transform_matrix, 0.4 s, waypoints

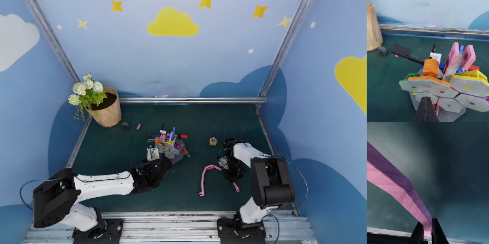R 199 -305 35, -21 -14 -97, 45 -89 4, 8. L 297 71 165, 94 6 -34, 9 -99 6, 0. Camera -122 -54 889, 63 0 -77, 0 -100 0
right matrix: 0.871 0.445 -0.206 0.199 0.424 -0.895 -0.140 -0.305 -0.247 0.035 -0.968 0.035; gripper: 0.008
left matrix: 0.333 0.087 0.939 0.297 0.084 -0.995 0.063 0.071 0.939 0.058 -0.339 0.165; gripper: 0.000

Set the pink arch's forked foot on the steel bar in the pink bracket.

right matrix: 0.877 0.444 -0.181 0.204 0.425 -0.895 -0.137 -0.304 -0.223 0.043 -0.974 0.042; gripper: 0.000
left matrix: 0.288 0.132 0.949 0.311 0.116 -0.988 0.102 0.075 0.951 0.081 -0.300 0.162
